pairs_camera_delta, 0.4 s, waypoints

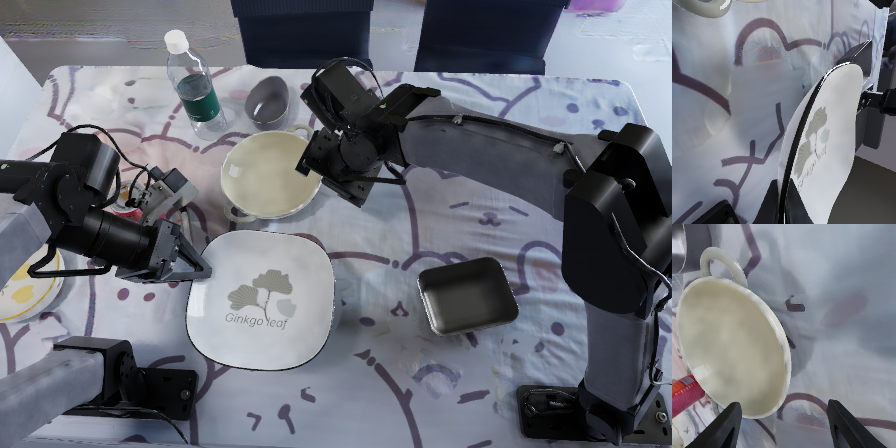R -17 -70 743, -34 17 92, 84 49 22, 65. L -181 63 633, 70 37 61, 70 -17 -70, 5. Camera 720, -2 -46 -89

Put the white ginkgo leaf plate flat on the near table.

R: position x=+0 y=+0 z=+0 rotation rx=-0.1 ry=+0.0 rz=+0.0 grip=+1 | L: position x=+69 y=+38 z=+22 rotation rx=-1.4 ry=+8.2 rz=-0.2 grip=-5
